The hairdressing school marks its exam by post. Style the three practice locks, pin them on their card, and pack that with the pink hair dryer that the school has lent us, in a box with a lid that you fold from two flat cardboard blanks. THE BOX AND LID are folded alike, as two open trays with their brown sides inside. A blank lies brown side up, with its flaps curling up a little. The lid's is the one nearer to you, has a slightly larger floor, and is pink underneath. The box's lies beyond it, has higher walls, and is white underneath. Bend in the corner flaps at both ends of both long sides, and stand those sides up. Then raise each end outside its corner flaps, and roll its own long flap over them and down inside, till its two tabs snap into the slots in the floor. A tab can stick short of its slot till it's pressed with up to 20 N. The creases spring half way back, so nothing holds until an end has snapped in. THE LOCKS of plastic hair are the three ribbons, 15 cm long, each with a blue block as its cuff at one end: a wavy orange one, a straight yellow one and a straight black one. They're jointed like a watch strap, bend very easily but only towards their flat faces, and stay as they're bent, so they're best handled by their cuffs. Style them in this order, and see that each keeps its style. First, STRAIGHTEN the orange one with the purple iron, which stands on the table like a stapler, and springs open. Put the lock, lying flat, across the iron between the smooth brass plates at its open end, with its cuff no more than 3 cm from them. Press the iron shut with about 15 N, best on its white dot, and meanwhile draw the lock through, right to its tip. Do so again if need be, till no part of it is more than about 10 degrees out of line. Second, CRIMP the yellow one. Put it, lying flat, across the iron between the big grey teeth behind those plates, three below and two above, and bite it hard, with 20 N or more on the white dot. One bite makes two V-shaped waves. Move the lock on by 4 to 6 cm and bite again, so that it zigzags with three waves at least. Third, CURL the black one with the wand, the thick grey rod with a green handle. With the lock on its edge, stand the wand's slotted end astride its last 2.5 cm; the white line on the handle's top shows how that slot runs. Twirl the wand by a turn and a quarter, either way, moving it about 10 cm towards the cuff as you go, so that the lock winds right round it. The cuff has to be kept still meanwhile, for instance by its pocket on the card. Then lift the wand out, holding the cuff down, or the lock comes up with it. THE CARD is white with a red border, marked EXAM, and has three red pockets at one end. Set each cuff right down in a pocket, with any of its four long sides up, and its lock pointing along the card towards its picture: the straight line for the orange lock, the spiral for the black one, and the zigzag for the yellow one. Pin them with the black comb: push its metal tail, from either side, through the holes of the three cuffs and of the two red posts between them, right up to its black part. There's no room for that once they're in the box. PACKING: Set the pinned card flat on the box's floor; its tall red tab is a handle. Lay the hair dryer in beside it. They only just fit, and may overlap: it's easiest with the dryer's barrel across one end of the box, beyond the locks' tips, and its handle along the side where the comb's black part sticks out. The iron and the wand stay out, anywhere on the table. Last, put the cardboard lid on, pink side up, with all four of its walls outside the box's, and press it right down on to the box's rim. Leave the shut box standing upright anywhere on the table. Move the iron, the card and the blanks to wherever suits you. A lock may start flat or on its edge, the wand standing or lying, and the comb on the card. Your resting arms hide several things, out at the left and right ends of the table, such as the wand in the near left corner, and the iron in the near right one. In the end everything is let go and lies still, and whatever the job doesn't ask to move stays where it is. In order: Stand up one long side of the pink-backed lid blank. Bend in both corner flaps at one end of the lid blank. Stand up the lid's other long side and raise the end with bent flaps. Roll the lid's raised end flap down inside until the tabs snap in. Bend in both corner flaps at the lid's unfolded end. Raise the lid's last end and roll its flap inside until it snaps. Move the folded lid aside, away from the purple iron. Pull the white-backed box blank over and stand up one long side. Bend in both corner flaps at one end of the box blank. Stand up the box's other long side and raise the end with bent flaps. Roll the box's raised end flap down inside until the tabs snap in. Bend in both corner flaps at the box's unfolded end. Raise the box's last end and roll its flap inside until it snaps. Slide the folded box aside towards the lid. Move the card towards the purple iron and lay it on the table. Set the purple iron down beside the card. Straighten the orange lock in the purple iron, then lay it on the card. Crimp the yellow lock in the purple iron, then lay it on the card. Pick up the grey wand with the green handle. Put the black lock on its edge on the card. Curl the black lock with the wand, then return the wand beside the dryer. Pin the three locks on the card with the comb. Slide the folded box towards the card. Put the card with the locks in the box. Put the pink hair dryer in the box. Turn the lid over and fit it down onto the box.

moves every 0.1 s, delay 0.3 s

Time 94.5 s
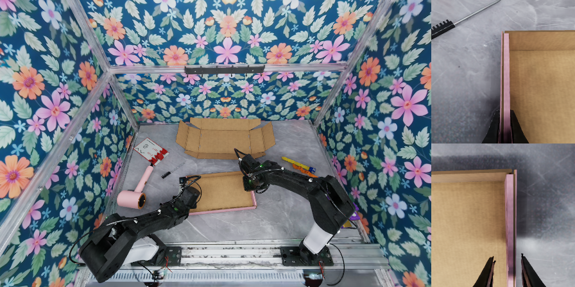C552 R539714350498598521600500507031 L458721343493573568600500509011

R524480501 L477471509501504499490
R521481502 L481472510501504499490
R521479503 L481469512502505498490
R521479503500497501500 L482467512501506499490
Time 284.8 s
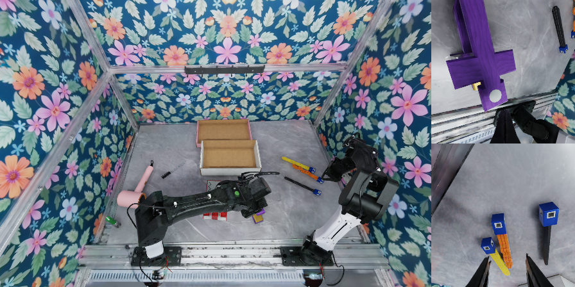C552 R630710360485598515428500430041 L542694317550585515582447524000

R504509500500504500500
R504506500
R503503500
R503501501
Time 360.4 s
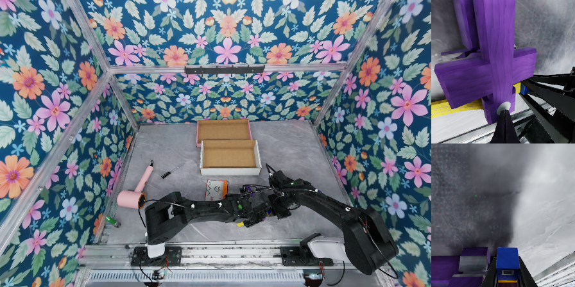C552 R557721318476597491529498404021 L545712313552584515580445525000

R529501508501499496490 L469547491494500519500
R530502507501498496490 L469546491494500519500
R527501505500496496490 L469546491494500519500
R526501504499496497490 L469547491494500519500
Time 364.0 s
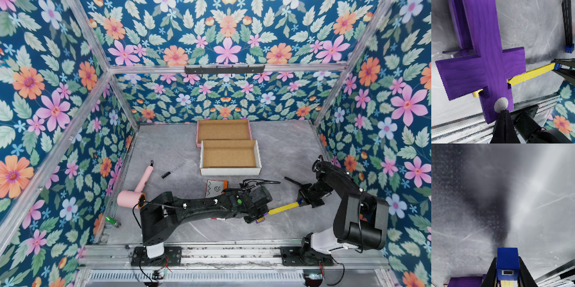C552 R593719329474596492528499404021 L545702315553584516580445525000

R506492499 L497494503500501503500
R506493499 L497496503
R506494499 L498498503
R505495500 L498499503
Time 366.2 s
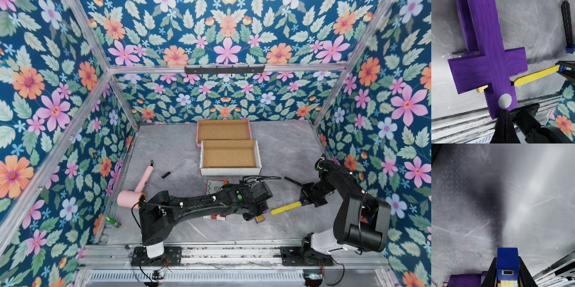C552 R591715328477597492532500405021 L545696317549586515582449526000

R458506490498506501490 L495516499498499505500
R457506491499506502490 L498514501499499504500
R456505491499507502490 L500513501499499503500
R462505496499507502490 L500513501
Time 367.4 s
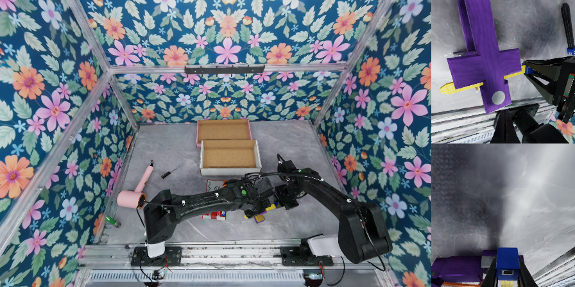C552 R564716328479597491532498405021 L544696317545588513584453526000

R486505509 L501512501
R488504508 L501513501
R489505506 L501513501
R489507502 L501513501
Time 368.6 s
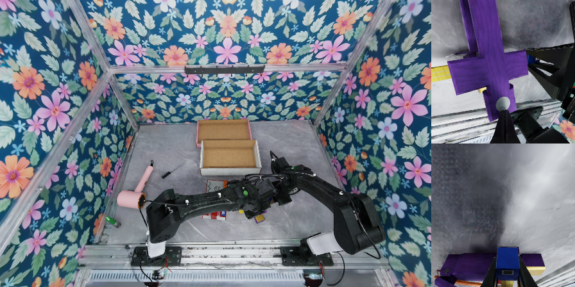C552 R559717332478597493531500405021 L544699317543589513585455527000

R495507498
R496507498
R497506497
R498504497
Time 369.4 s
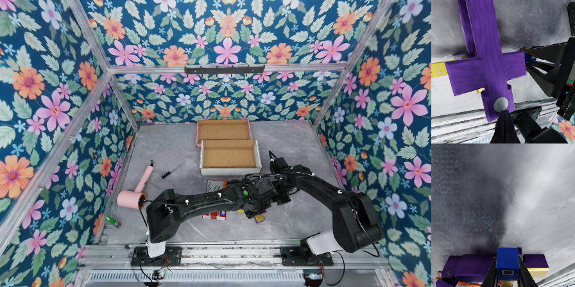C552 R559718332477597493530500404021 L544699317544589513585454527000

R499504496
R499504496
R499504496
R499504496
R499503496
R499502497
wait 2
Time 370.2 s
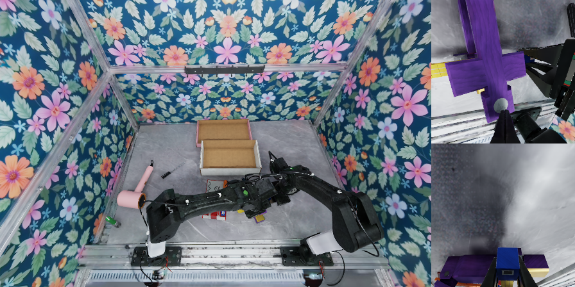C552 R558719332477597492529499404021 L544699317543589513585455527000

hold
L500508499
L501515498
L502520495
L503522493
L502523493
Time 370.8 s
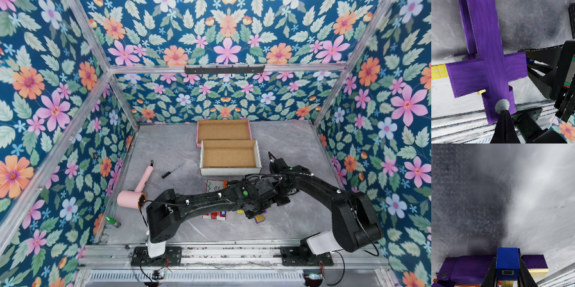C552 R558719331477597492529499404021 L544701317544589513585454528000

L502524492
L502522492
R499500500 L501521493
R498501500 L501520494
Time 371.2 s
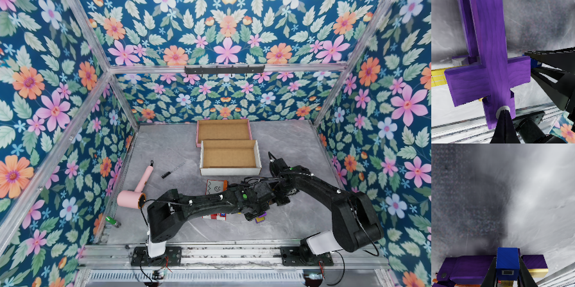C552 R558719331477597492529499404021 L545706317545588514584453528000

R497501500 L501520494
R497501500 L494527492499501506500
R496501500 L487534489497501510500
R496501500 L481540487496501513500
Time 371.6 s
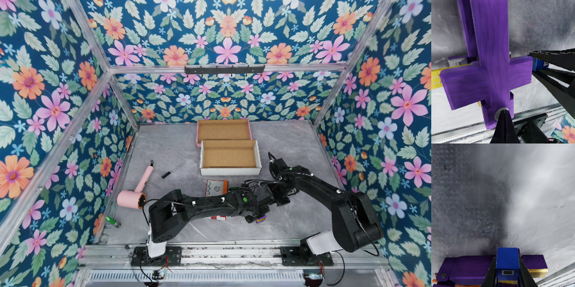C552 R558719331477597492529499404021 L546709316546587515583451528000

R496502500 L476546486494501516500
R495502499 L472552485493502519500
R496502499 L468556484493502521500
R497502500 L468554484493502520500
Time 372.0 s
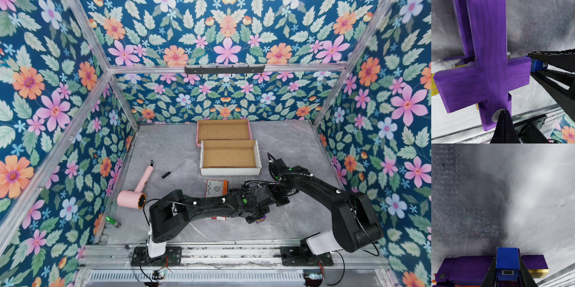C552 R557719331477597492529499404021 L546710316547587515582451528000

R498501500 L468552484493501520500
R498501500 L468552484493501520500
R498501500 L468551484493501520500
L468551484493501520500
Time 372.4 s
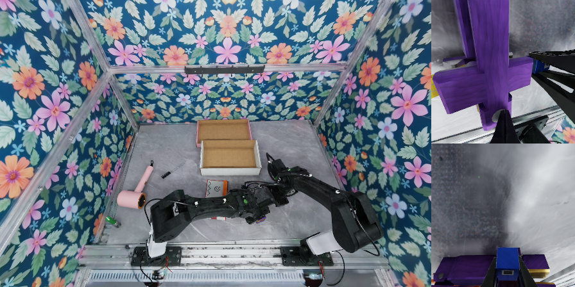C552 R557719331477597492529499404021 L546711316546587515583451528000

L468551484493502520500
L468551485493502520500
L468550485493501520500
L468550484493501520500
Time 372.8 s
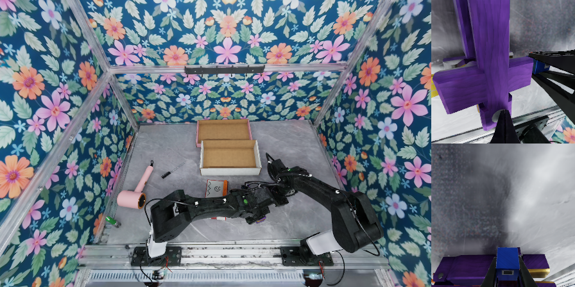C552 R556719331477597492529499404021 L546711316546588515583452528000

L468550485493501520500
L468550485493501520500
L468550485493501520500
L468550485493501520500
L468550485493501520500
L475538487495502515500
L482527490496502511500
L490517492498502507500
L497506495500502503500
L495497497499502503500
L493489499499501504500
L492480501499502504500
L493471502499502503500
R502500499 L492467502499502503500
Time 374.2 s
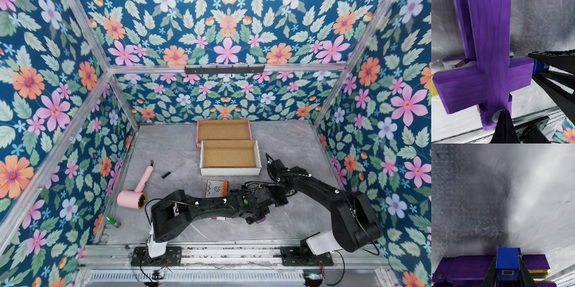C552 R556720331477597492529499404021 L546711316546588515583452528000

R502500498 L491463503499502502500
R503496497 L492469501
R505492495 L493476498500503500500
R507488494 L494483495500504500500
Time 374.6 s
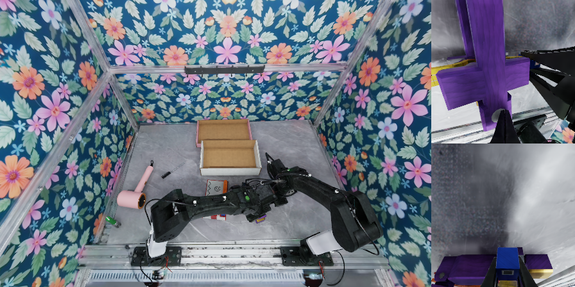C552 R556720331476597492529500404021 L546706318543589514584455529000

R509485494 L495486494500504500500
R513486498 L495487494500503500500
R518489503 L495486494499503500500
R522491506 L495486495499503500500
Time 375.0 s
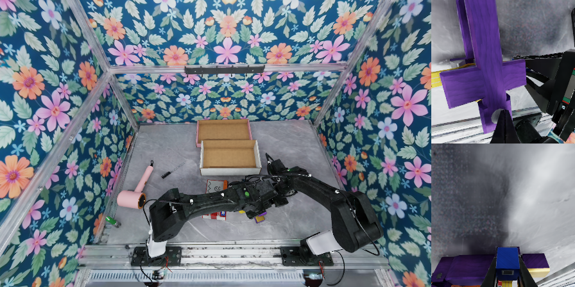C552 R556719330477597491529498404021 L546703319543589515584454529000

R522492507501497500490 L495487495499503500500
R521492508502496500490 L496486494500503500500
R520492508502496500490 L496486495500503500500
R519493508501496500490 L496486495500503500500
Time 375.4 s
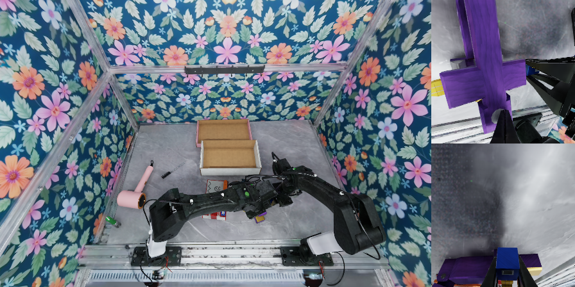C552 R563718330476597491526497404021 L545703319543589515584454529000

R518494507501496500490 L496486495500503500500
R515494506501496500490 L496486495500503500500
R510496506501496500490 L496486495500503500500
R507498507501496500490 L496486495500503500500
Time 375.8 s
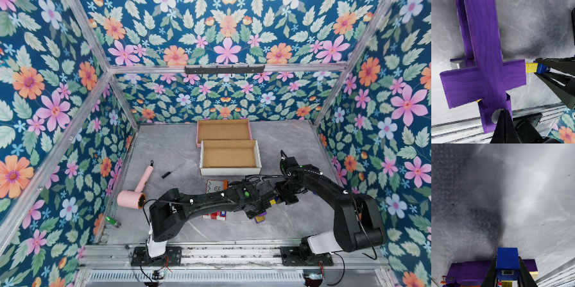C552 R568717332476597491526498404021 L545703319543589515584454529000

R505499507501496500490 L496486495500503500500
R504500508501497500490 L497487496
R504501510502498500490 L498490498
R503500511503498500490 L500494499
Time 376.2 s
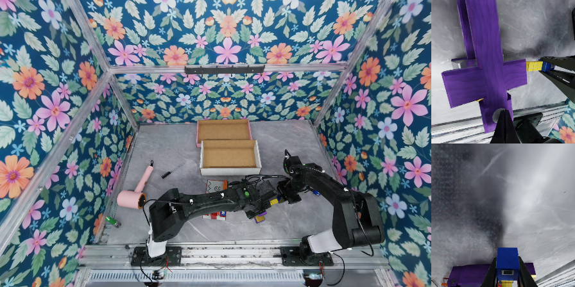C552 R570719333476597489528496404021 L544701318542590515585456528000

R503498510503498500490 L502497499
R503496508503498500490 L504497499
R503496507 L504497499
R503496507 L504497500
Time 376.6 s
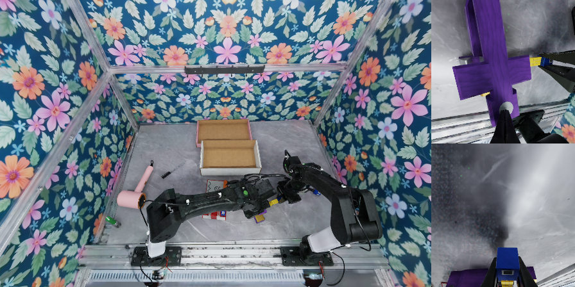C552 R571720334476596489529496404021 L543700318541590514586456527000

R502496507 L504497500
R502495506 L504497500
R502495506 L504497500
R502495506 L504497500
R502495506 L504497500
R502495506 L504497500
R502495506 L503497500
R502496505 L503497501
R502497503 L503497501
R502499500 L503497501
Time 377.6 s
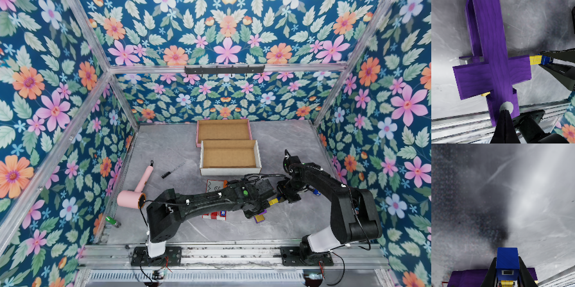C552 R571720335476597490530498404021 L543700318541590514586456527000

R502499500 L503497501
R502499500 L503498501
L503498501
L503497501
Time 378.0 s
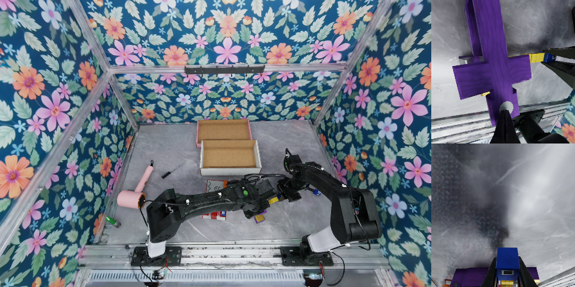C552 R571719335476597491530499405021 L543700318541590514586456527000

L503498501
L503498501
R501500498 L502498501
L503498501
L503498501
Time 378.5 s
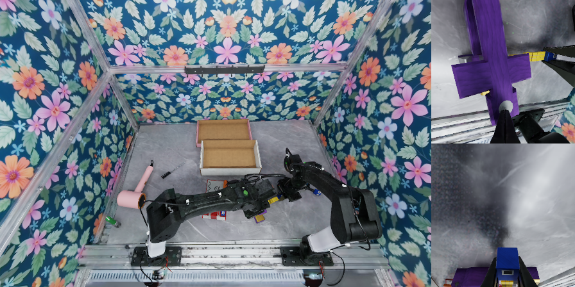C552 R571719336476597491530499405021 L543700318542590513586456527000

L502498501
L502498502
L503506499500501498500
L504513497
L505520495
L503526493
L502528491
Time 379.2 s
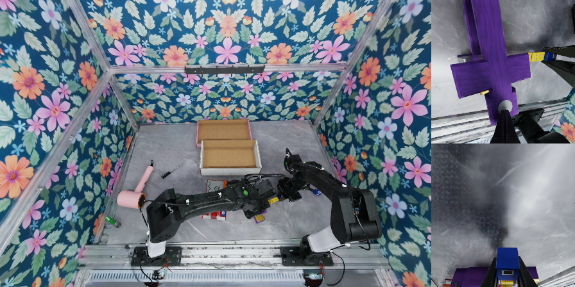C552 R571719335476597491530499405021 L544700317543589513585455527000

L501530490
R499500499 L501530491
R498500498 L500531492
R498501498 L500532492499500503500
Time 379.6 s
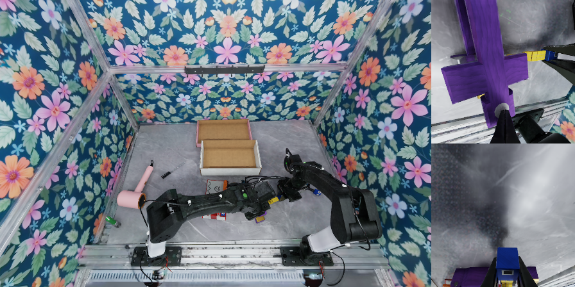C552 R571719335476597491530498405021 L545704316546588513584453526000

R498501497500501500490 L499534492499500504500
R498501497 L493540491498500507500
R497502496 L488546490497499511500
R497502495 L482551489495499514500
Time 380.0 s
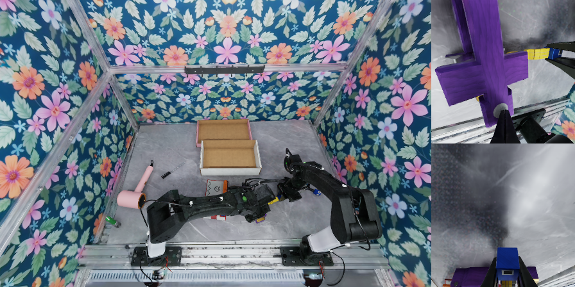C552 R571719335476597491530498405021 L546706316547587514583451525000

R497502495500502500490 L477554489495499517500
R496502494 L471558488494499519500
R496502494 L467564486493499521500
R496502494 L467562487493499521500
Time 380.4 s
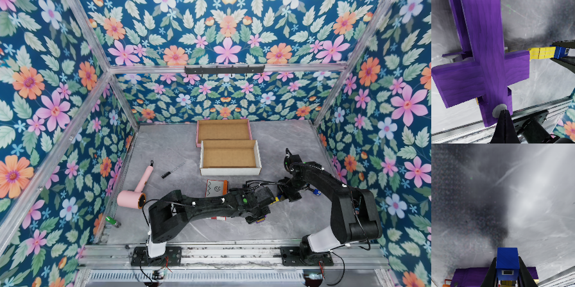C552 R571719335476597491530498405021 L546709315547587513584451525000

R497501495 L468558488494498520500
R498501495 L467553488495498519500
R498501495 L467553489495498519500
R498501495 L467553489495498519500
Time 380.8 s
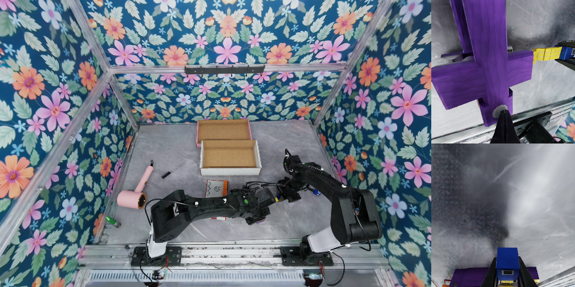C552 R571719335476597491529498404021 L547711314546588512584453525000

R498501495 L467552489495498519500
R498501495 L467552489495498519500
R498501495 L467552489495498519500
R499501496 L467552489495498519500
R499501496 L467552489495498519500
R499501496 L467552489495498519500
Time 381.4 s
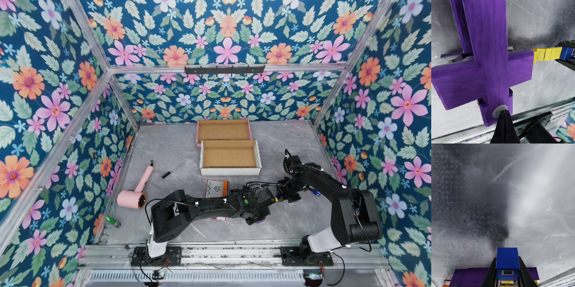C552 R571719335476597492529499404021 L547711314546588512584453525000

R499501497 L467552489495498519500
R499501497 L467552489495498519500
R499501497 L467552489495498519500
R499501497 L475541491496498515500
R499501497 L482530494498498511500
R499501497 L489519496499498506500
R499500497 L496508499500498502500
R499500497 L495499501500498503500
R499500497 L493491502500498503500
R499500498 L492483504500498503500
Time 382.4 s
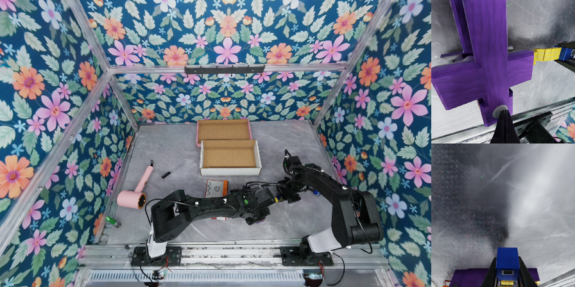C552 R571720334476597492528499404021 L547711314546588512584452525000

L491478506500499503500
R500499502 L490477506500499503500
R500499502 L490477506500499504500
R501495501 L491487503499500504500
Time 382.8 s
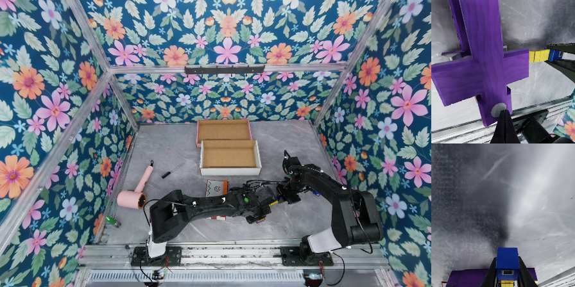C552 R570720333477597491529498404021 L547704316547588513584452525000

R502490500 L492497500499500504500
R504488498 L492504499499500504500
R506487496 L494505499499500503500
R509489493 L496503500
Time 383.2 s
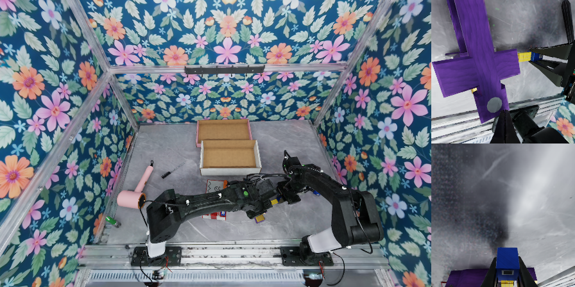C552 R570720332477597490529497404021 L546698317546588513584453525000

R512491489 L498502500
R513495485 L498502501
R513496483 L499502501
R518496485 L499502501
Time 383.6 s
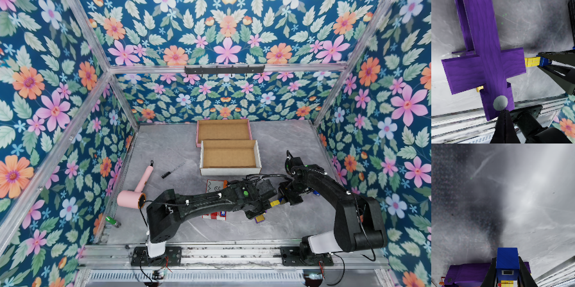C552 R573716329476597491527498404021 L545699316544589512585455526000

R524495488 L499501502
R530494491 L499501502
R531494493500497500490 L499502501
R528495494500496499490 L499501502
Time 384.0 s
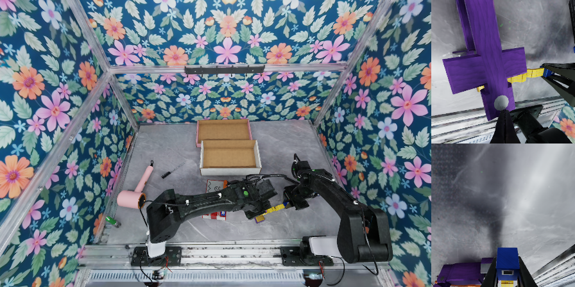C552 R577715325476597491526498403021 L545699316544589512585455526000

R519496497501495499490 L499501502
R516495500502494499490 L499501502
R516495502502495499490 L499502502
R518494502502496498490 L499502502
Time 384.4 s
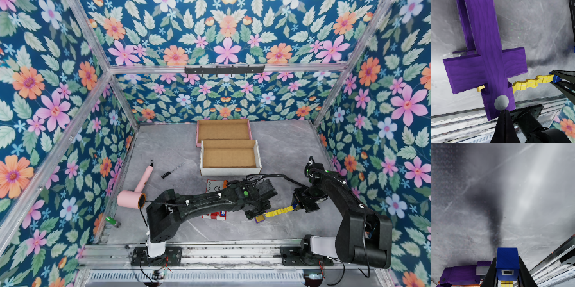C552 R585714322474596490525497403021 L545699316544589512585455526000

R517494504502497498490 L499501501
R516494504502497498490
R515495505502497498490
R515495504501497498490
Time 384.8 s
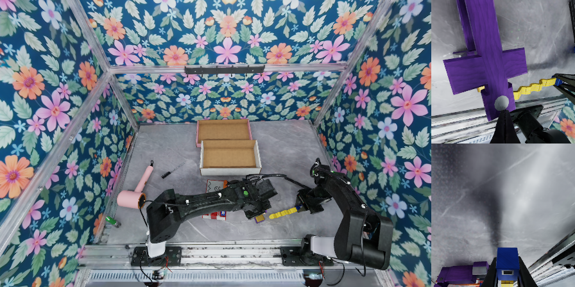C552 R588714321474596490526497403021 L545699316544589512585455526000

R515495504501497497490
R513496505501497497490
R510497505501497498490
R508497505501497498490
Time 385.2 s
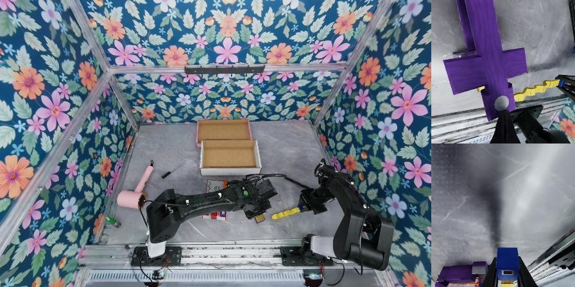C552 R591713321474596491526498403021 L545699316544589512585455526000

R508497505501498498490
R507497506501498498490
R507497506
R507497506
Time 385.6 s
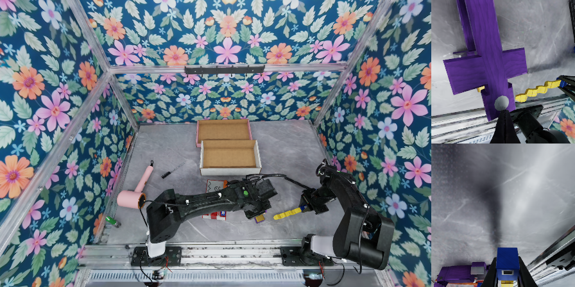C552 R592713320474596490527498404021 L545699316544589512585455526000

R507497506
R507497506
R507498505
R505499503
R502500501
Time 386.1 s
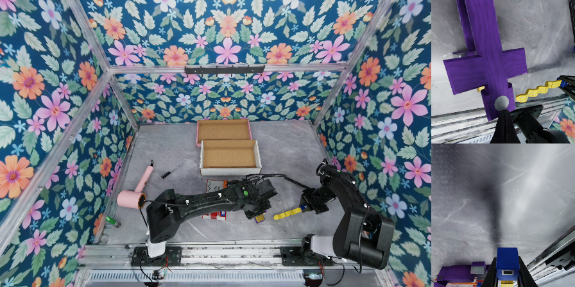C552 R592712321474596491528498404021 L545699316544589512585455526000

hold
hold
hold
L492490500500500501514
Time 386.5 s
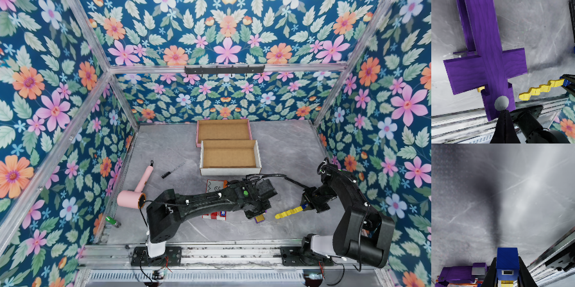C552 R593712322475596491528498404021 L544699317544589512585455526000

L484478499500500502508
L470479499500501503522
L461482499500501503515
L456491498500501503510
R500490500 L452502495498501506516
R500479500 L453507493497502507515
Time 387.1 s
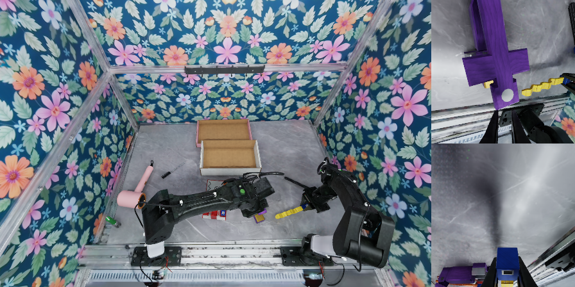C552 R593712322475597491528498404021 L536692317543589513586455526023

R499471499 L453506493497503506509
R499477496 L467505494497503504500
R495479493499498500490 L468503493497503504506
R493478492499496500490 L467504493497503504506
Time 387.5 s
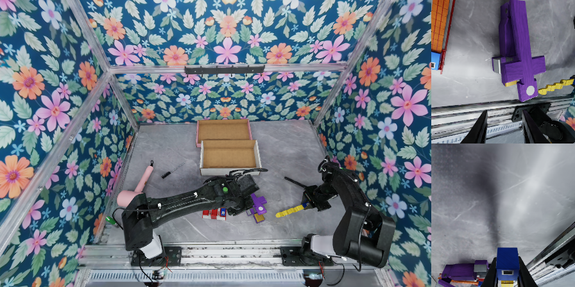C552 R594708323476597492529499404021 L523692317538591514588459526038

R491474494499494500490 L457506491496503505500
R493479495500495500490 L467505492496503504500
R492486493499493500490 L467503492496503504500
R491492492499492500490 L465505492496504504500
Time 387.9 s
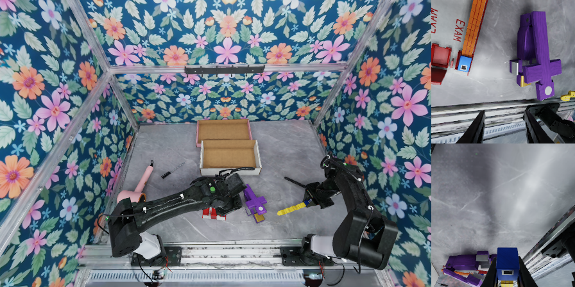C552 R593700323476597491532499405021 L510692317535593513589463526044

R489492494500489500490 L456507491496503506500
R492493497501492500490 L467506491496503505500
R492494497501491500490 L468504491496504504500
R491495497501489500490 L465506493495504505500
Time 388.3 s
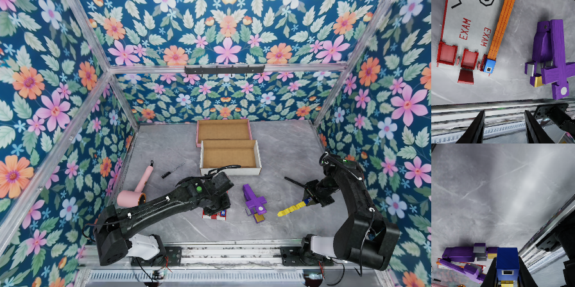C552 R591698322477597488538497408021 L500692317533594513590465526044

R488495497501486500490 L455507493495503506500
R491495498501490500490 L467505492495504505500
R490496498501489500490 L468505491495505505500
R489498498500487500490 L465506493495505505500
